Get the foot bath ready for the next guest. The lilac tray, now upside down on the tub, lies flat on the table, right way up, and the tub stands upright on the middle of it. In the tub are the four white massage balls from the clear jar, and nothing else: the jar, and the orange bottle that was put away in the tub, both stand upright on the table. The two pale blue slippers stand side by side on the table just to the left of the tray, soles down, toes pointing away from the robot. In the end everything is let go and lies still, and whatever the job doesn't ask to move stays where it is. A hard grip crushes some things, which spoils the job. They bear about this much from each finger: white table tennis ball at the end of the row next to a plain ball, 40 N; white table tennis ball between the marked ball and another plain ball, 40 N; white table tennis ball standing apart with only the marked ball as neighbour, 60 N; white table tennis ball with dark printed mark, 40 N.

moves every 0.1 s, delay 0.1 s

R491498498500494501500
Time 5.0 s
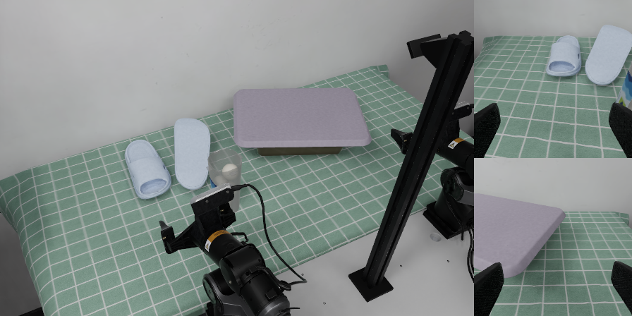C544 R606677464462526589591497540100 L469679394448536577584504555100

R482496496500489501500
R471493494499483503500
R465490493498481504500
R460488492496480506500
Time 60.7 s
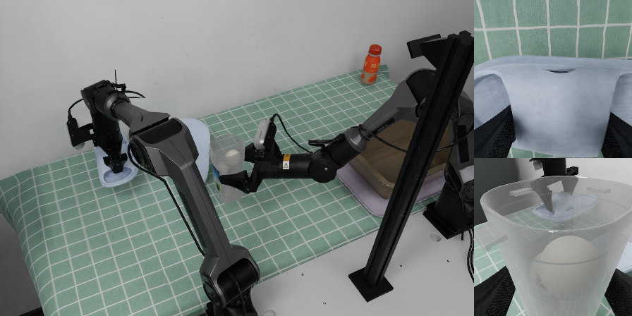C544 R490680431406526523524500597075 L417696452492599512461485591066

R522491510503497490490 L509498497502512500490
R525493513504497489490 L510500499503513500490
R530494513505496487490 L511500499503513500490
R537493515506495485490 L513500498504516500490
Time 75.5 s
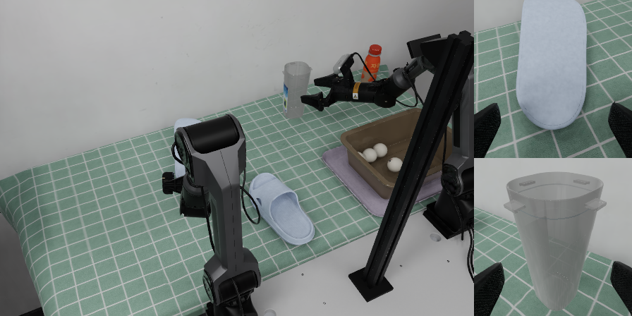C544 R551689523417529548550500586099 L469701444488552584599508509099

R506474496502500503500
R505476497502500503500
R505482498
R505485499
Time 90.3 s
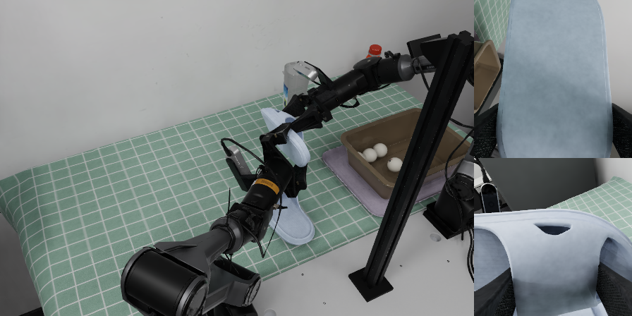C544 R522658442414535462472531591065 L527651419544500590459411521091

L497500493500500501509
R501498495498497501490 L492501487
R502497493498497501490 L489504483
R502498494499497501490 L488508482497499500500
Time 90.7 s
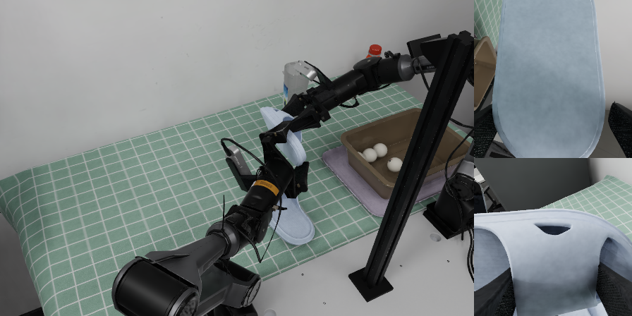C544 R522658444414536465475531592065 L526649416546498589460410518099

R508507497503496497490 L488509483497499500500
R516515499507495492490 L489509484497500501500
R524525502512495486490 L491509485497501501500
R530530504514495483490 L492509486496501501500
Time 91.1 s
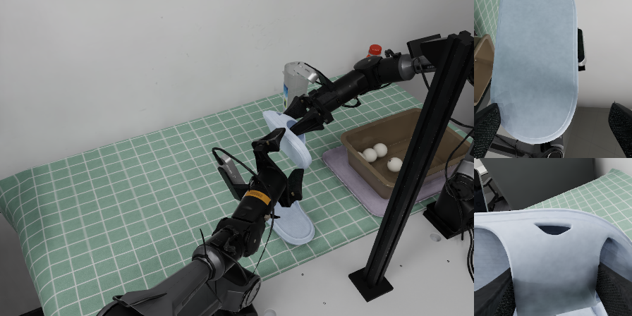C544 R526662443418544463472527592065 L523648410546496589459411517099

R531531506514496481490 L493511489496501501500
R531532508515496480490 L494511493496501501500
R529530509515496480490 L495510495496501501500
R527528510515496481490 L495510496496500501500
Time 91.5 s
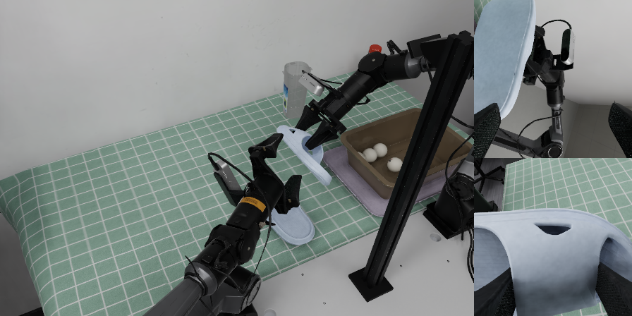C544 R537673443434566465469519593065 L522649406547496588459411518099

R522525509515495481490 L496509498496500501500
R518522508514494481490 L497508500497500501500
R514520508514494482490 L498507501
R512520507513494481490 L498506501
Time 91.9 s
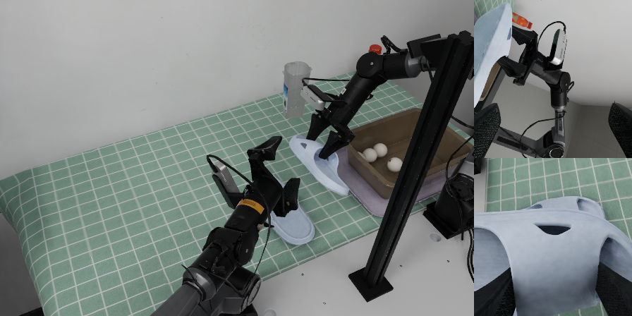C544 R544681445453584472465511593065 L521649406547498588460410519099

R509521505512494480490 L498506501
R507521505512494480490 L498506500
R504522506513494480490 L499505500
R503522506514494481490 L499504500
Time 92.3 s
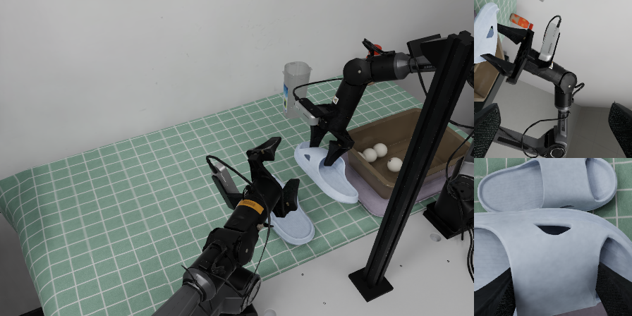C544 R548688446476595481459508591065 L521650406547499588460411520099

R500524506515494482490
R497526506516494482490
R495532505514496487490
R494538505511497491490
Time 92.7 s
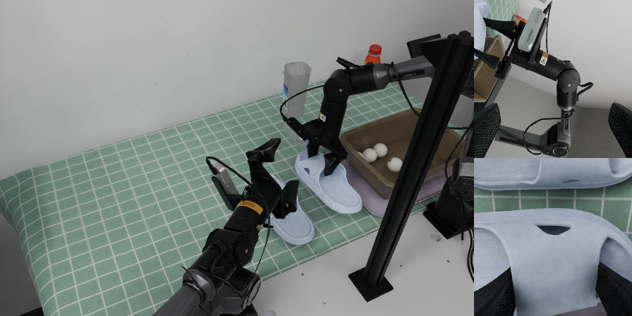C544 R548698446498600495454504588065 L521651406547500588460411521099

R494532504507498496490
R494527504505499500490
R495522503503500501490
R495515503502500502536
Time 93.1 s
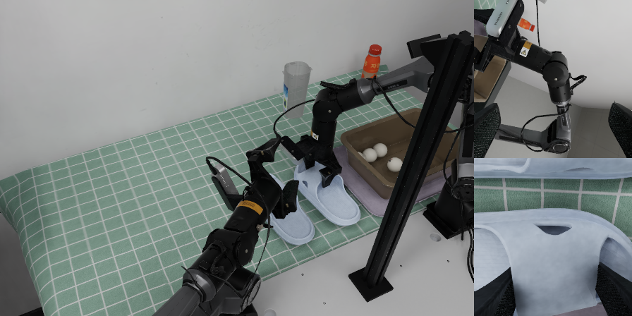C544 R548707446503600499453502588065 L521651406547500588460411521099

R496509502501500502536
R496504502501500502528
R497504502501500501508
R497496501
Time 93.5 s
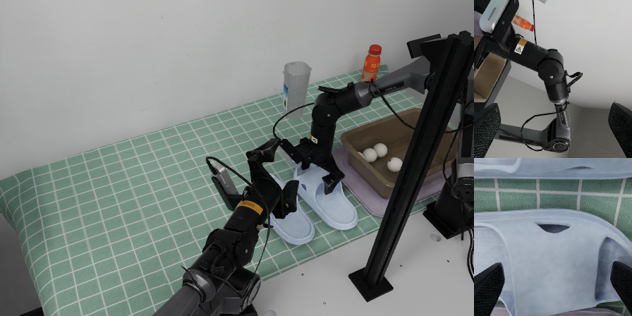C544 R548708446503600500453502588099 L521651406547500588460411521099

R497489501
R497475501
R497465502
R497468501
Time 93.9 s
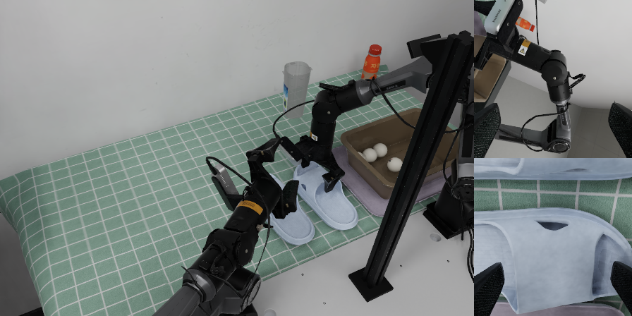C544 R547703447503600500453501588099 L521651406547500588460411521099

R498473501
R498476501501500502500
R498478501
R498480501501500503500
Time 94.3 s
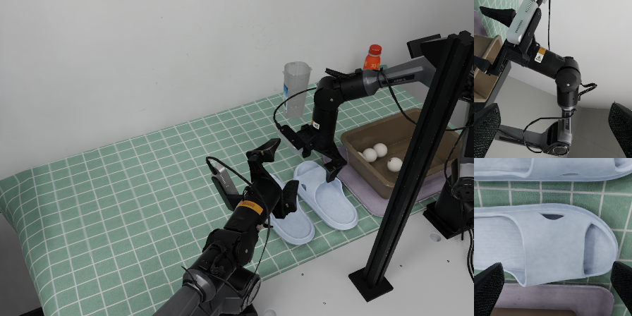C544 R547696447502600500453501588099 L521651406547500588460411521099

R498483500
R497485500
R497486500
R497486501
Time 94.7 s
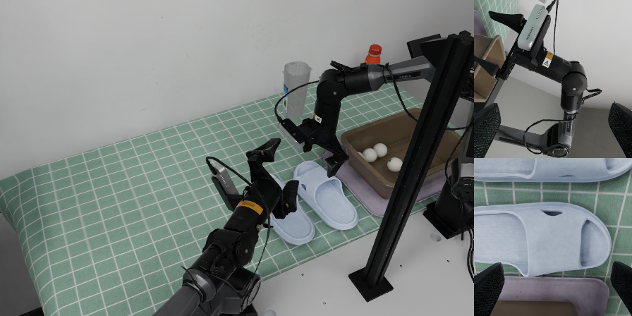C544 R547692447501600501453500588099 L521651406547500588460411521099

R497486501501500502500
R497488500
R497491500
R498494500
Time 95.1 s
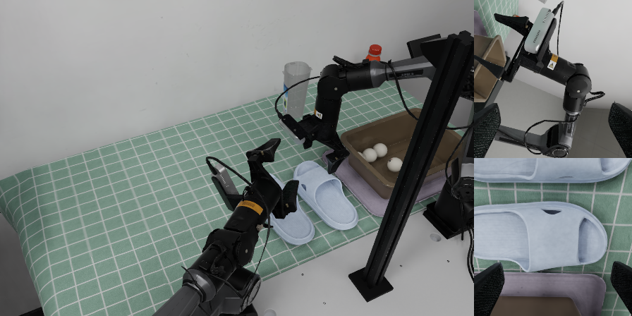C544 R547689447501600501453500588099 L521651406547500588460411521099

R497495500
R497495500
R497495501
R498496501
R499497501
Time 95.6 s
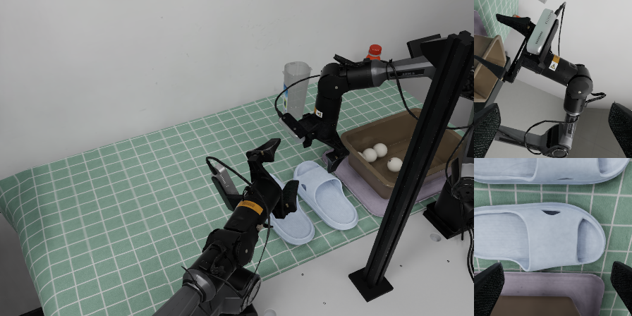C544 R547688447500600501453499588099 L521651406547500588460411521099

hold
hold
hold
hold
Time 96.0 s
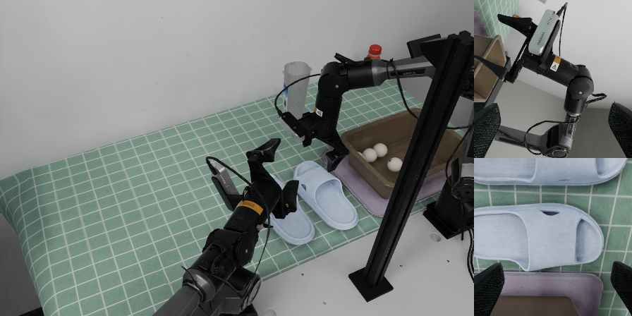C544 R547688447499600501453499588099 L521651406547500588460411521099

hold
hold
hold
hold
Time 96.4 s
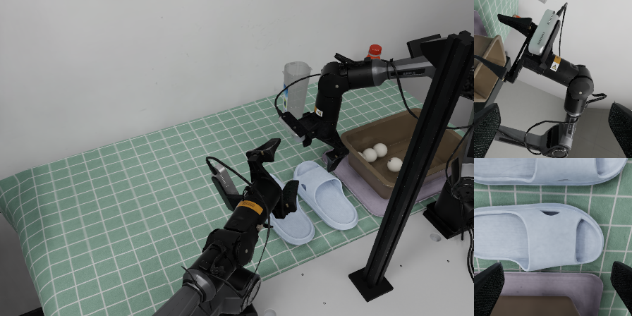C544 R547688447499600501453499588099 L521651406547500588460411521099

hold
hold
hold
hold
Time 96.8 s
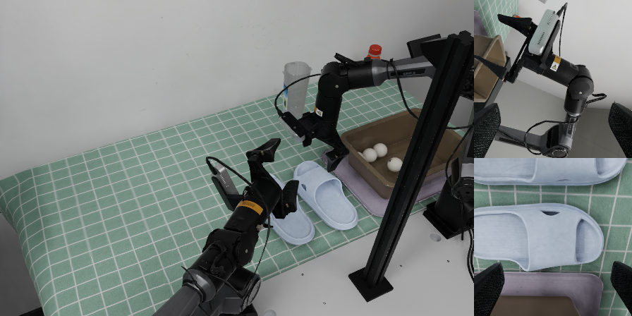C544 R547688447499600501453499588099 L521651406547500588460411521099

hold
hold
hold
hold
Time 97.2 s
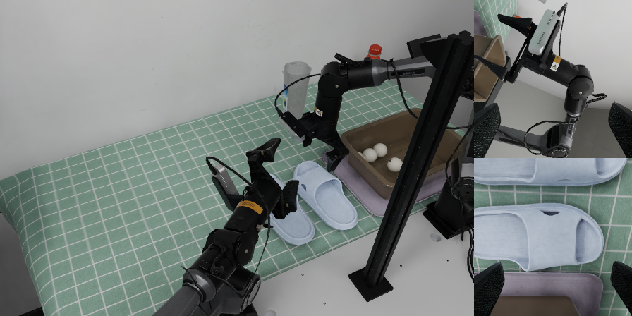C544 R547688447499600501453499588099 L521651406547500588460411521099

done
